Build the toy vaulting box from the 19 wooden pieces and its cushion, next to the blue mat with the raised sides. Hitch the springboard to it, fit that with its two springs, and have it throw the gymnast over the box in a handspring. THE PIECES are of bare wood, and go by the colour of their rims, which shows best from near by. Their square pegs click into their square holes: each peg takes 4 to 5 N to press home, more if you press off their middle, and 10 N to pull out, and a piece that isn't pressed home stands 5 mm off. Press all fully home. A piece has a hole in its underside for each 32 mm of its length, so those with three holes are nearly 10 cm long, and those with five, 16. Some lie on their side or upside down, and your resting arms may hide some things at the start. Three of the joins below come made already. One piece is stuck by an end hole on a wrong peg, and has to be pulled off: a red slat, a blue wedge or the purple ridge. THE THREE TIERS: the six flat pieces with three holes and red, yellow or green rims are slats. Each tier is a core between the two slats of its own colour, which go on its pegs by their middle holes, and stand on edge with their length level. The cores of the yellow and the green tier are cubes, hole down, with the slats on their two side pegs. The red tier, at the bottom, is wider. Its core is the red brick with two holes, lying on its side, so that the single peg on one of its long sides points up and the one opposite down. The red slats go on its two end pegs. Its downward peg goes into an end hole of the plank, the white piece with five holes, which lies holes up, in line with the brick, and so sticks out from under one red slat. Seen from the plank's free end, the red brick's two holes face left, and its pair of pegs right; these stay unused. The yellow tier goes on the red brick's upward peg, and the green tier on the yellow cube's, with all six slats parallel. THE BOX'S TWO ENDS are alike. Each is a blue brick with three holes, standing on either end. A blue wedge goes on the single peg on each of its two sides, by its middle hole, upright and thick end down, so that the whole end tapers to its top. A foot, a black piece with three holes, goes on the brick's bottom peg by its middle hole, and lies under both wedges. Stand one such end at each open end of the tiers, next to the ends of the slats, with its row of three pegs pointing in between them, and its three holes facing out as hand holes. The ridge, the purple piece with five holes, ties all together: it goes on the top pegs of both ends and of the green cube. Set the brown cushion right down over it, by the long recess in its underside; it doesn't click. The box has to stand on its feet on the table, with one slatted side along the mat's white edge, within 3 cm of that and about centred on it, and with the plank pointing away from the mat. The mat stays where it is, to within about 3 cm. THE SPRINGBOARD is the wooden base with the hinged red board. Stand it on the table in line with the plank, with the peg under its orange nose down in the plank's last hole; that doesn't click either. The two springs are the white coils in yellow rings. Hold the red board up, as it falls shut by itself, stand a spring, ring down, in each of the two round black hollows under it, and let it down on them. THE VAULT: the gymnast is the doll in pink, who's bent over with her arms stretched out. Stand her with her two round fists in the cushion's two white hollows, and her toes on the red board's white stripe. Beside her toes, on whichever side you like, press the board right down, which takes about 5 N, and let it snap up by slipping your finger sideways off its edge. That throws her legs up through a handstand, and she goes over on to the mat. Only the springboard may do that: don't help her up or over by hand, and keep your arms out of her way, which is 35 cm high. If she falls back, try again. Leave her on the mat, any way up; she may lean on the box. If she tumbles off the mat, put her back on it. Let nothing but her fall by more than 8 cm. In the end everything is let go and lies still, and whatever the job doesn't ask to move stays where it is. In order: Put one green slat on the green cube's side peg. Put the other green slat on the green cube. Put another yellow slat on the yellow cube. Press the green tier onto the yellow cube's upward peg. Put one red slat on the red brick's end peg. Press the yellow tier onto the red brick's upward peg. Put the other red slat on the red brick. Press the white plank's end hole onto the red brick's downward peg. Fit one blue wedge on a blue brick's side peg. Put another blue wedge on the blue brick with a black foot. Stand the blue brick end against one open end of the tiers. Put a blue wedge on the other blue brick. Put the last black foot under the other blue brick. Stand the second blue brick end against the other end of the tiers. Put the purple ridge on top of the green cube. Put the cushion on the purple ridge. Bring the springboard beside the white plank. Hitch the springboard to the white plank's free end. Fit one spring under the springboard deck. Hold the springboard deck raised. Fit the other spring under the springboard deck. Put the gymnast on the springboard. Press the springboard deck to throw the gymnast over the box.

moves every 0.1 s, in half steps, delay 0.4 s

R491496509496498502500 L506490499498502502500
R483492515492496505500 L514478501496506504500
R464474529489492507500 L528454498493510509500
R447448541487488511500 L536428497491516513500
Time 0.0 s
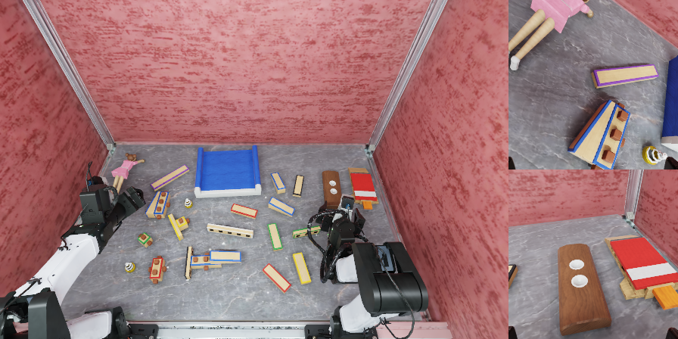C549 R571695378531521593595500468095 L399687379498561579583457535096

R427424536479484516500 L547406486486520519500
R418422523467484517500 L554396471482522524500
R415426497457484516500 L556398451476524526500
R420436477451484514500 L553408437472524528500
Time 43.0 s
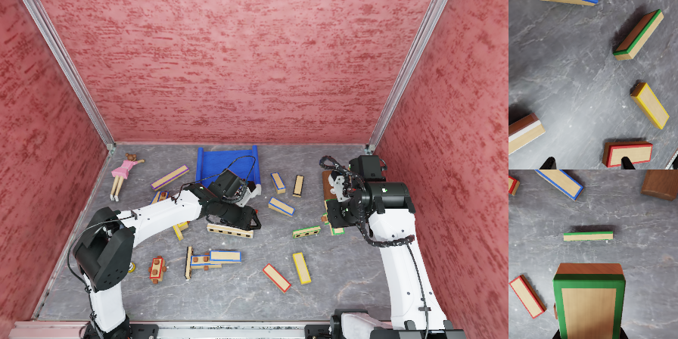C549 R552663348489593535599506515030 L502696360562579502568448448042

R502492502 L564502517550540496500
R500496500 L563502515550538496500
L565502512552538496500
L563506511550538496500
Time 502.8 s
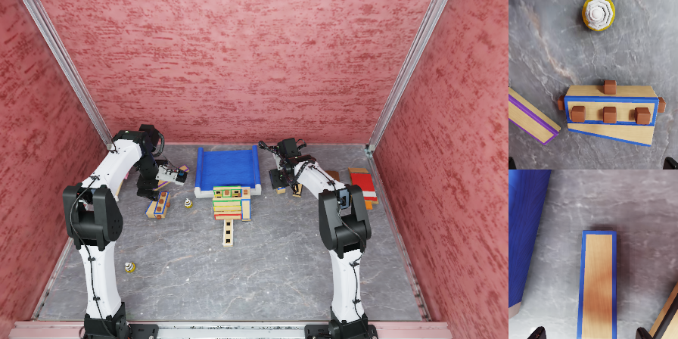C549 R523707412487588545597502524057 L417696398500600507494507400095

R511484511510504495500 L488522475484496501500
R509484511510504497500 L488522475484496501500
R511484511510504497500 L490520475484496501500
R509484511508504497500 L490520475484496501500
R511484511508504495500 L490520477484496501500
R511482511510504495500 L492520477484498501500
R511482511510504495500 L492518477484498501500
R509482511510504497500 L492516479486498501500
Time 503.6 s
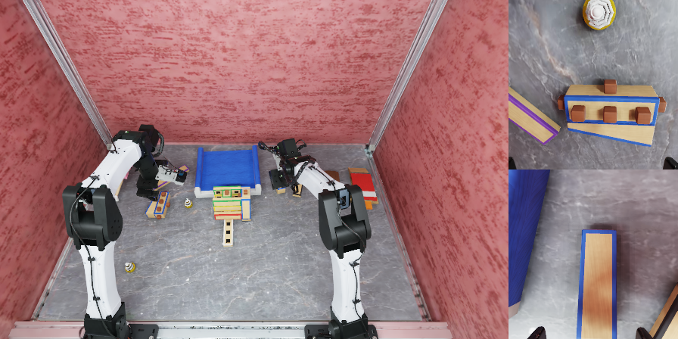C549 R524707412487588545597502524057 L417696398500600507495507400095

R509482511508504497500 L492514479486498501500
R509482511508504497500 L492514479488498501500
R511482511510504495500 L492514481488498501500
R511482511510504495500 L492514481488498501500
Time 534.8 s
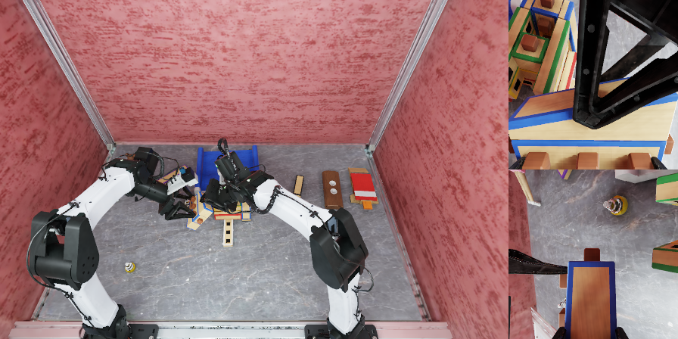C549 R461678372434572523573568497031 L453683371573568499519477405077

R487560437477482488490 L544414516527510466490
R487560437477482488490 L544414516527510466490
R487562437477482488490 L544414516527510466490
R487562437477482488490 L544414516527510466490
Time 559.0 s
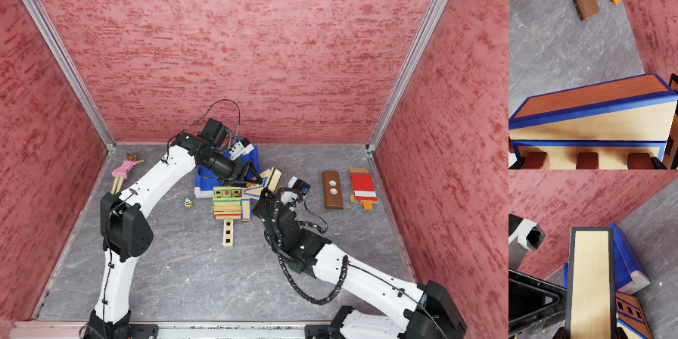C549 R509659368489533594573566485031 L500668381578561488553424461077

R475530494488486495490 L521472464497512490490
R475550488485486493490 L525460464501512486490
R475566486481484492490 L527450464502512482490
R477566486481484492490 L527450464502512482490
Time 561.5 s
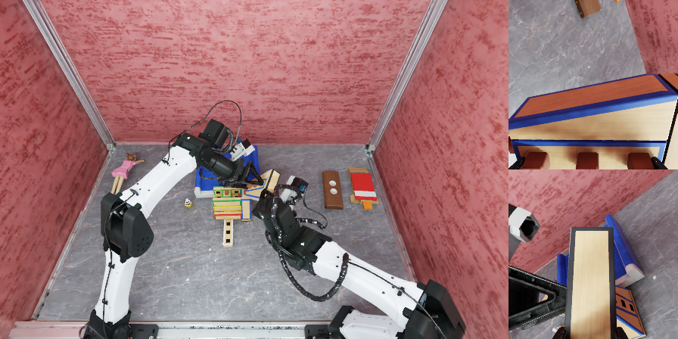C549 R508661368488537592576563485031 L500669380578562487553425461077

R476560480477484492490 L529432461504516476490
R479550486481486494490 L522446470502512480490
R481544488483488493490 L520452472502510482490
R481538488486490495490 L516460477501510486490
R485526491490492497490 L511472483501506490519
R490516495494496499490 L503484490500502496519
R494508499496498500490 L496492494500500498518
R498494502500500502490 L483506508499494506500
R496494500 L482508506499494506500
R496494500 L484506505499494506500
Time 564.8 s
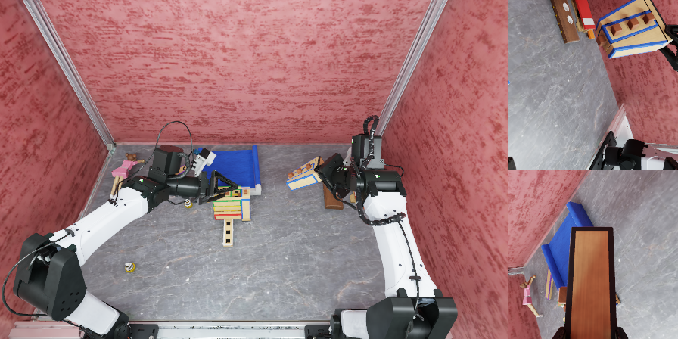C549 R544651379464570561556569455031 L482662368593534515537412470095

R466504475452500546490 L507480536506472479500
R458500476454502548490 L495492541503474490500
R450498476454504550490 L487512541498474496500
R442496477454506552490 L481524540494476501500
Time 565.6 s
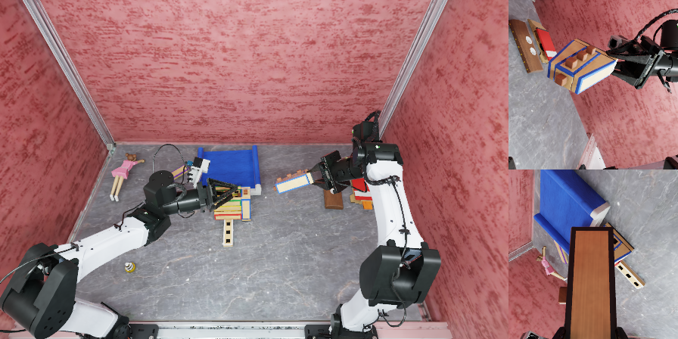C549 R539655380440572535531561427031 L486657366596509526518408466095

R408496478458504546490 L481532534492478503500
R422502477459502542490 L481532532490478505500
R444500481467502533490 L481534532490478505500
R452500482472500528490 L481536532490478505500
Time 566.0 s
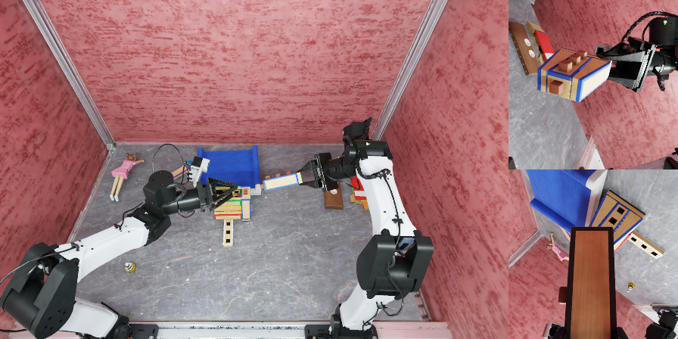C549 R529655380429565526517552416031 L486656366596508527518408465095

R458500481474500524490 L481536532490480505500
R458502478476498524490 L483536532490480505500
R462500477478496522490 L483534532490480505500
R466500477480496520490 L483534532490480505500
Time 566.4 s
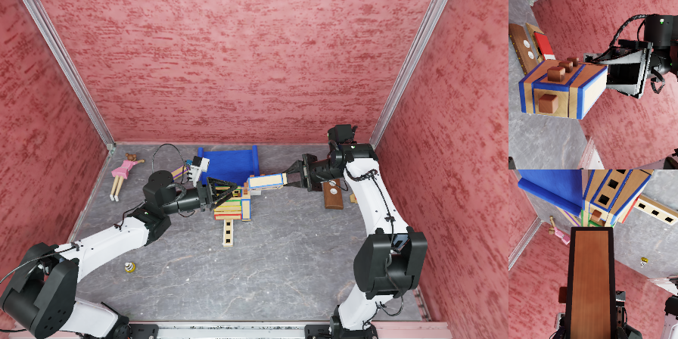C549 R521656379422559521508543410030 L486656366596508527517408465095

R472494478484496519490 L481534532490480505500
R472498476483494517490 L481534532490480505500
R472498474483494517490 L483534532490480505500
R470494474483494517490 L483534532490480505500
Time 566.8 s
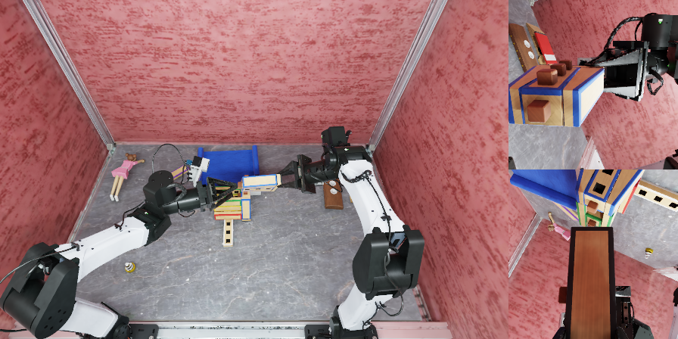C549 R517657379420557518505538407030 L486656366596508527517408465095

R476496474485494517490 L481534532490480505500
R482494475487494515490 L481534532490480505500
R486492477489494515490 L482534530490480505500
R486490477491494513490 L483534532490480505500
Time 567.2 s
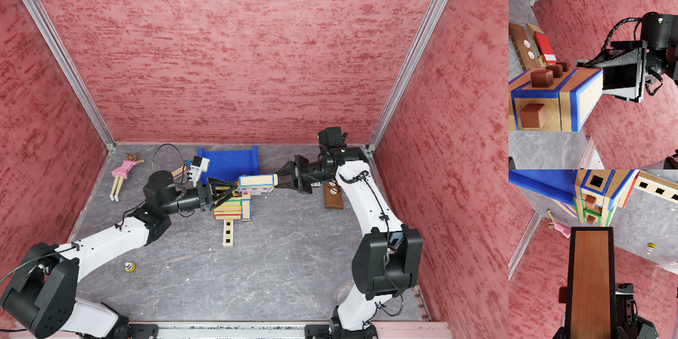C549 R515658378418555517504535406030 L486656366596508527517408465095

R488490477491494513490 L483534532490480505500
R488492475491492513490 L481534532490480505500
R488492475491492513490 L483534532490480505500
R488492475489492513490 L481534532490480505500
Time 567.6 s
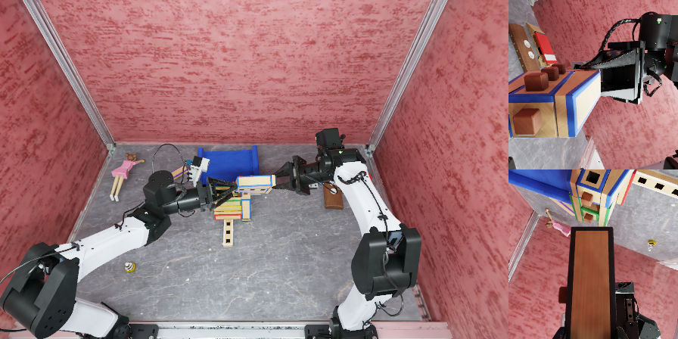C549 R514658378418554517503534406030 L486656366596508527517408465095

R488492475489492513490 L483534532490480505500
R488492475489492513490 L480534530490480505500
R488492475491494513490 L481534532490480505500
R488492475489494513490 L483534532490480505500
R490494477491494511490 L481534532490480505500
R490492479493494509490 L480534530490480505500
R490492479493494509490 L481534532490480505500
R490492481493494509490 L483534532490480505500
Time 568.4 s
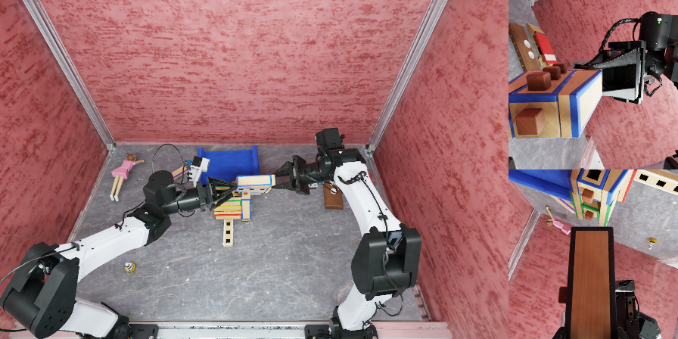C549 R514658378417553516503533406031 L486656366596508527517408465095

R490492481493494509490 L481534532490480505500
R490492479493494509490 L480534530490480505500
R490492479493494509490 L480534530490480505500
R490492481493494509490 L483534532490480505500
R490492481493494509490 L483534532490480505500
R490492479493494509490 L480534530490480505500
R492492481493494509490 L481534532490480505500
R490492481493494509490 L482534530490480505500
R490492481493494509490 L480534530490480505500
R490492481493494509490 L481534532490480505500
R490492479493494509490 L483534532490480505500
R490492481493494509490 L482534530490480505500
R492492483493496509490 L480534530490480505500
R494494482495496506490 L481534532490480505500
R495494484495496506490 L480534530490480505500
R495496484495496506490 L482532530490480505500
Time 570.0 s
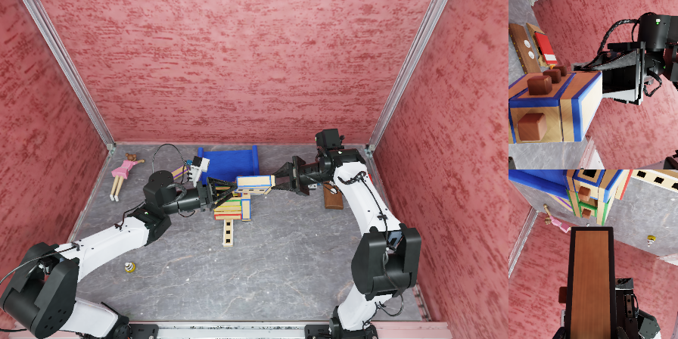C549 R513658378416552515503532405031 L486656366596508527517408465095

R495496484494496504490 L481532532490480505500
R495496484494496504490 L481534532490480505500
R495496484494496504490 L480534530490480505500
R495496486494496504490 L482534530490480505500
R495496486494496504490 L481534532490480505500
R495496486496496504490 L481534532490480505500
R495494486496496504490 L480534530490480505500
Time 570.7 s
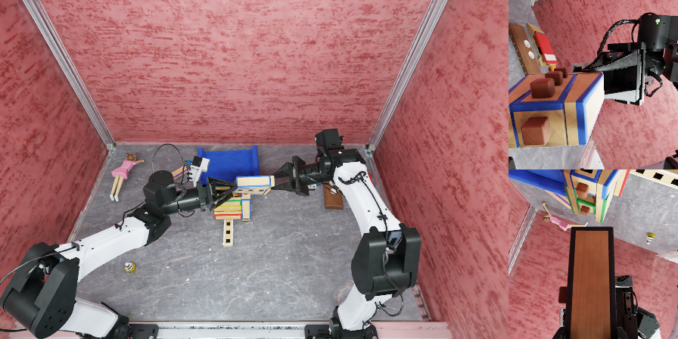C549 R513658377416552514504532405031 L486656366596508527517408465095

R495494488496496504490 L481534532490480505500
R495494488496496504490 L480534530490480505500
R495494486496496504490 L481534532490480505500
R495494488496496504490 L481532532490480505500
R495494488496496504490 L480534530490480505500
R495494488496496504490 L482534530490480505500
R495494488496496504490 L481534532490480505500
R495494488496496504490 L481534532490480505500
R495494490498496504490 L480534530490480505500
R495494492 L482534530490480505500
R498496496 L481532532490480505500
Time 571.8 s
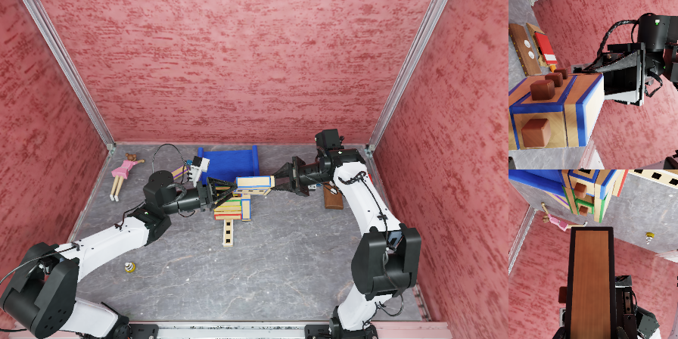C549 R513658377416552514504531405031 L486656366596508527517408465095

R498496496 L481534532490480505500
R500496498 L480534530490480505500
R500496498 L482532530490480505500
R500496498 L481534532490480505500
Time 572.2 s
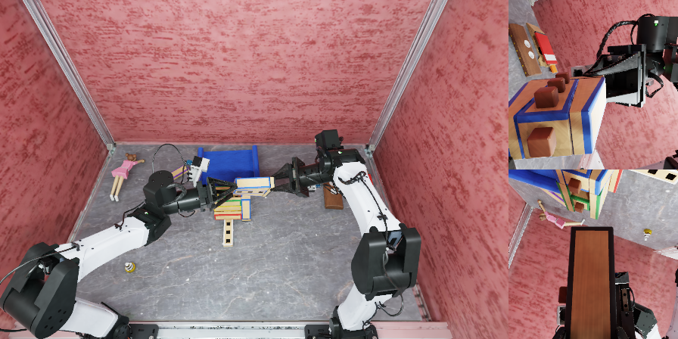C549 R512658376415551512504530405031 L486656366596508527517408465095

R500496498 L481532532490480505500
R500496498 L480534530490480505500
R500496498 L482534530490480505500
R500496498 L483532532490480505500
L481534532490480505500
L481534532490480505500
R500496498 L480532530490480505500
L480534530490480505500
L481534532490480505500
L482534530490480505500
L482534530490480505500
L481532532490480505500
L481532532490480505500
L481532532490480505500
L482534530490480505500
L482534530490480505500
L484532527490480505500
L484532527490482505500
L484532527490482505500
L482532528490482505500
L484532525490482505500
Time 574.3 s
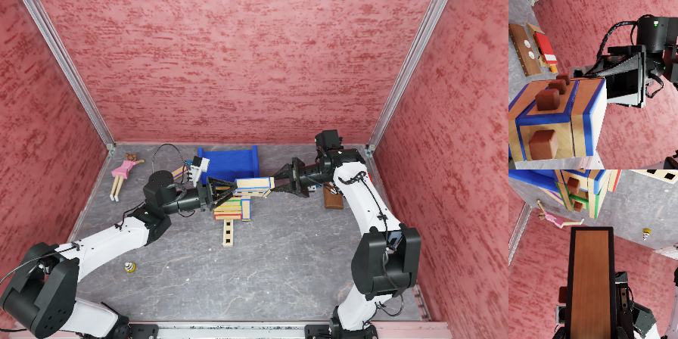C549 R513658376415551512505530405031 L486656366596508527518408465095

L484532525490482505500
L484532525490482505500
L484532525490482505500
L484532525490482505500
L486530521492484503500
L489522517494488503500
R504508504 L493510511498494500500
R504508504500504496490 L495498508
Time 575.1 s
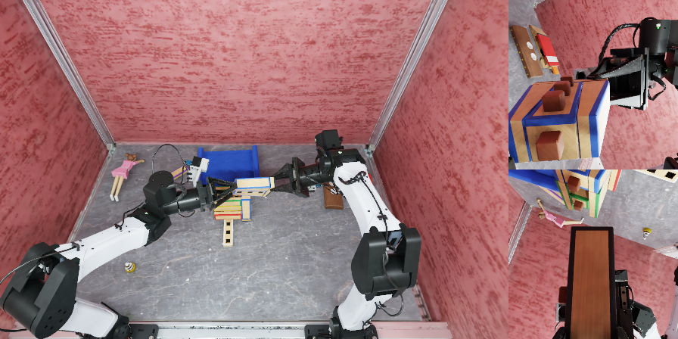C549 R512657375414550511505530405030 L485658368595509530519408467095

R504508504 L495496506
R504508504 L497494506
R504508504 L497494506
R504508504500504496490 L496494504
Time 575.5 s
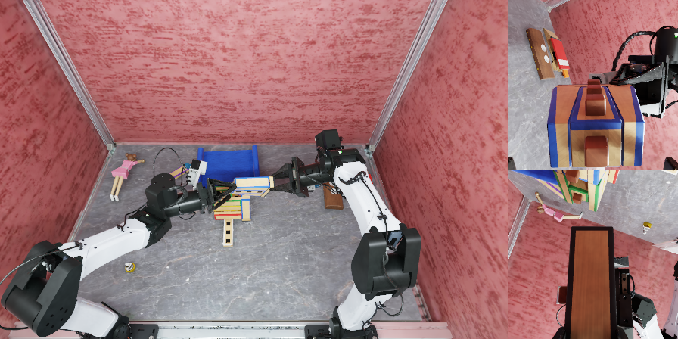C549 R512656375413548511505530405031 L484661369594512533522407471095

R504508504 L496494504
R504508504 L501494506502498500500
R504508504 L507494507
R504508504 L511496509500498502500
R504508502 L513494511
R504508502 L519488512
R504510502 L525484512
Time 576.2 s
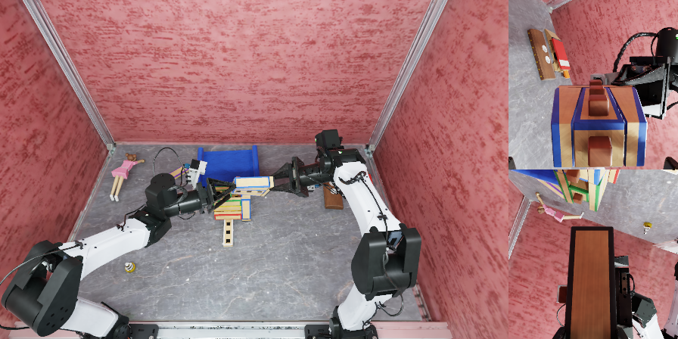C549 R512656375413548511505530405031 L484662369593512534522407472095

R504510502 L531482513
R504510502 L531484513
R504510502 L523482512
R502510502 L521484510
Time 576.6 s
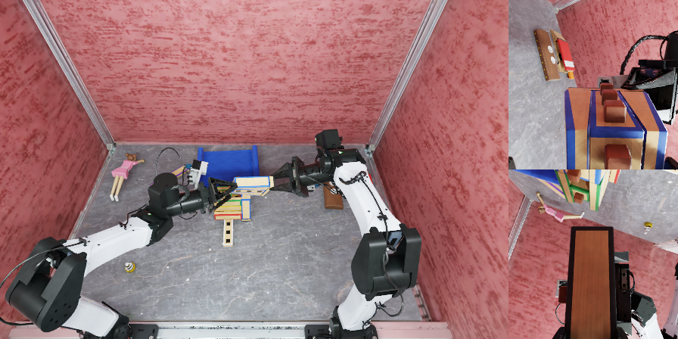C549 R512656375413548511505530405030 L486663371593514535524407474095

R502508500 L519482510
R502508500 L523482512
R502506500 L519482510
R502506500 L519482510
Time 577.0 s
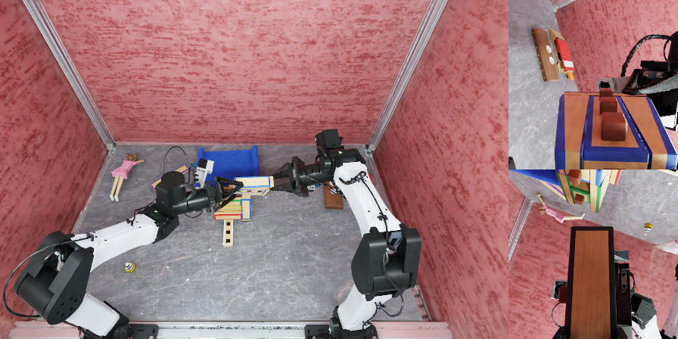C549 R512656376413549512504530405031 L489664372593514535524407474095

R502506498 L521482510
R502506498 L519482508
R500504498 L515482507
R500504498 L513480507
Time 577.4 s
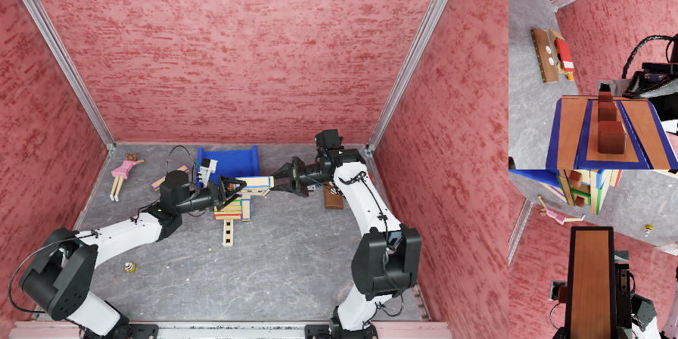C549 R512657376414549512504530405030 L491664373593515534524407474095

L511480507
L511480507
L508480505
L508480505
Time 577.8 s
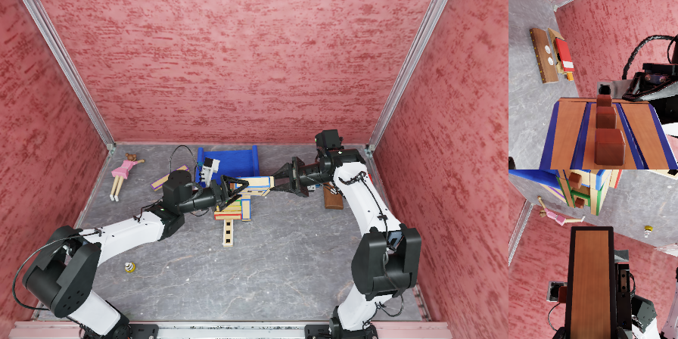C549 R512657376414550512504530405031 L492664373593515534525407474095

L508480505
L508480505
L508480505
L506482503
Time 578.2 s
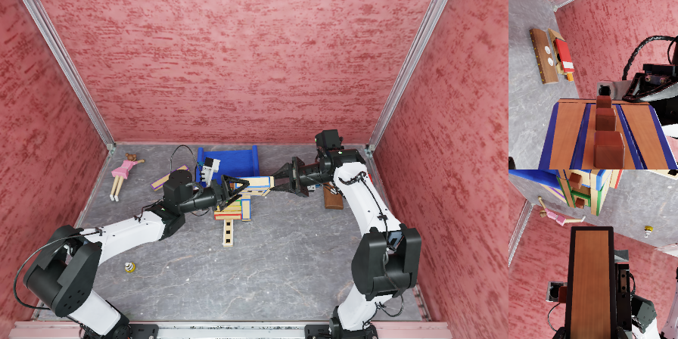C549 R512657376414550512504530405031 L493664373593515534525407474095

L504486502
L502490500
L502492500
L502492500
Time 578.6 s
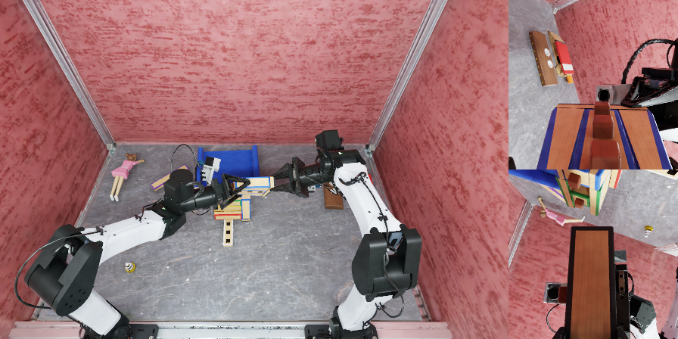C549 R512657375414550512504530405030 L493663374593514535524407473095

L502492500
L502492500
L502492500
L500494498
L500496498
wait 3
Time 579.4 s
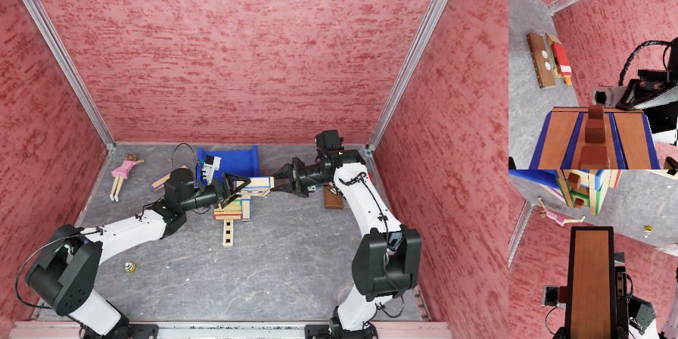C549 R512657375414550512504530405031 L494663374593513535524407472095

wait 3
L500498498500500500460
L500500498500500500460
L500500498500500500460
L500502498498500500460
L500502498498500500460
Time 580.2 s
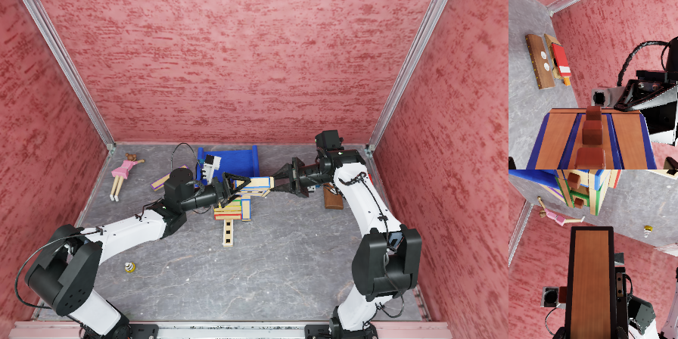C549 R512657375414550512504530405030 L494662374593513535524407472077

L498502498498500500460
hold
hold
hold
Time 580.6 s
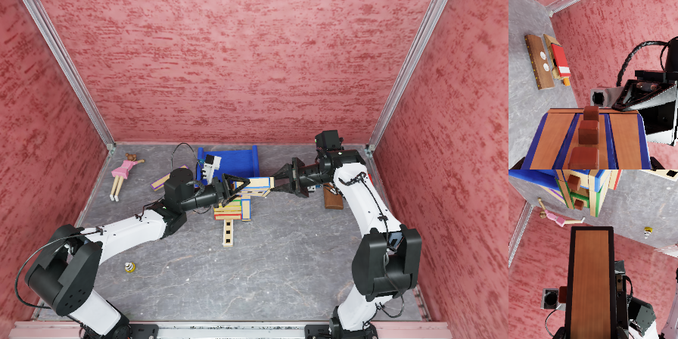C549 R512657376414550512504530405030 L494662374593513535524407471074

hold
R500500500500500500527
R500500500500500500527
R500500500500500500524
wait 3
R510498499 L490490495
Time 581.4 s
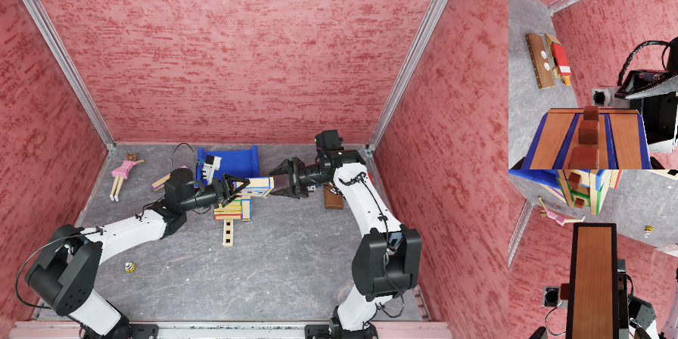C549 R512657376414549512504531405056 L494663374593513535524407473074

R516494499 L479482492502500502490
R528488496 L460466479504500504490
R536480495 L441446471506500503490
R544474494 L427438462512500505490
R543476492 L424444456513502509490
R541480490 L426462454511504513490
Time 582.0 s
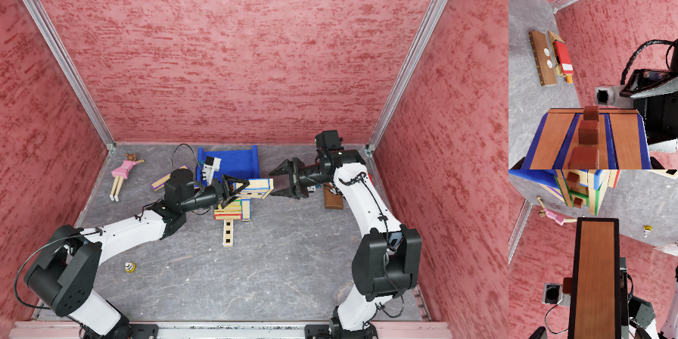C549 R513657375414550512504530405056 L492663374592516535525407475074

R543484488496496498500 L426480454510504521490
R545486488494496499500 L424494454513502529490
R541492488492496499500 L434504457511502529490
R533494487492496501500 L443514469515504537490
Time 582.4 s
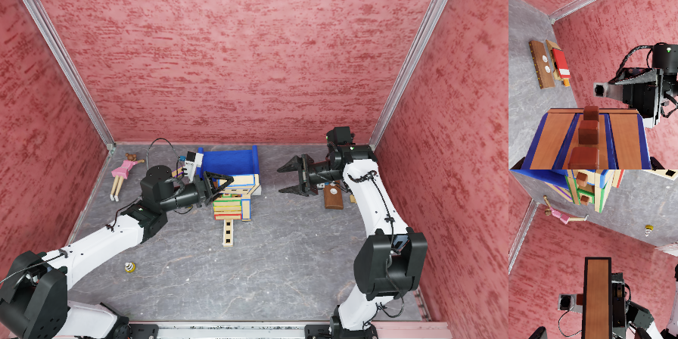C549 R519651375414550514503533406056 L480651369591514539527409469074

R525498488492496501500 L450522480518506543490
R515502491492496503500 L458526500520508548490
R510504495492498503500 L465520509524510550490
R506506497492498503500 L471522519526512550490
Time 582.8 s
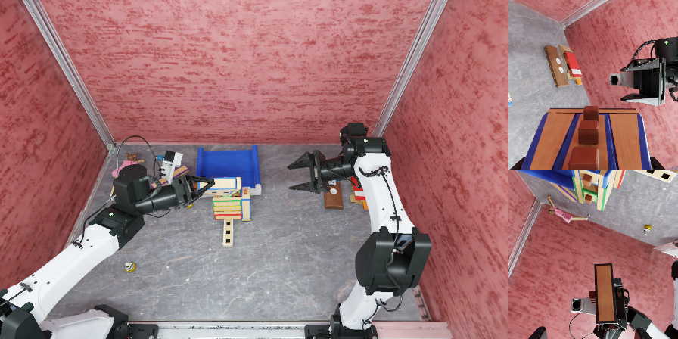C549 R526648374415550515504534406056 L468649364588522542538415464074

R504506502492498503500 L474536528525512552490
R504506504494498501500 L472546530521512554490
R506508503494500501500 L470544529521514554490
R506508503494500501500 L468538525521518554490
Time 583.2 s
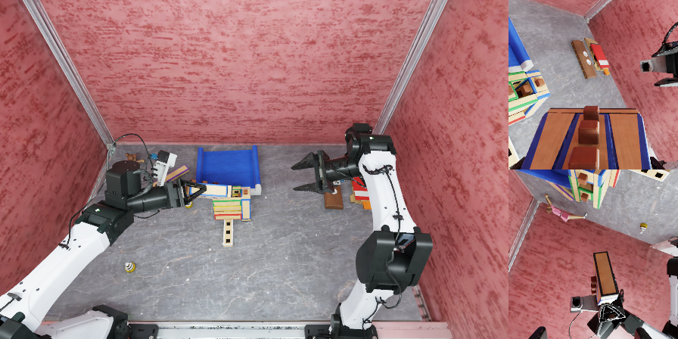C549 R527647372415550513505533406056 L462651365583536543554429455074

R504508502494500501500 L466536523521522552490
R504508502494500501500 L465536519519524553490
R506508501494500501500 L465540515515526553490
R506508503494500501500 L465540509512530551490
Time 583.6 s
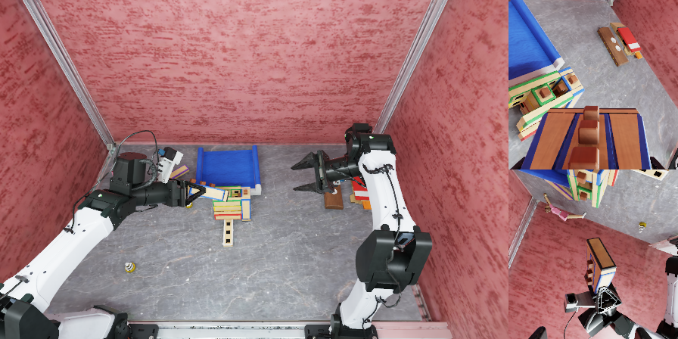C549 R527647372415550513505533406056 L459658369575552542566448446074

R506508501494500501500 L462538507510532549490
R506508501494500501500 L460538501508534549490
R506508501494500501500 L462536497506536548490
R506508501494500501500 L461536493502538546490
